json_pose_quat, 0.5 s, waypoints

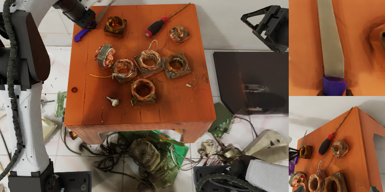R 373 -291 201, 73 43 -53, -4 -75 -66, 68. L 544 171 19, 24 -25 -94, -68 -74 2, 23. Camera 23 8 615, 37 -3 -93, -4 -100 2
{"right": {"position": [0.373, -0.291, 0.201], "rotation": [0.318, -0.862, 0.157, -0.363], "gripper": 0.068}, "left": {"position": [0.544, 0.171, 0.019], "rotation": [0.074, 0.918, -0.355, 0.161], "gripper": 0.023}}

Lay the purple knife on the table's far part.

{"left": {"position": [0.553, 0.167, 0.014], "rotation": [0.082, 0.912, -0.358, 0.181], "gripper": 0.050}}
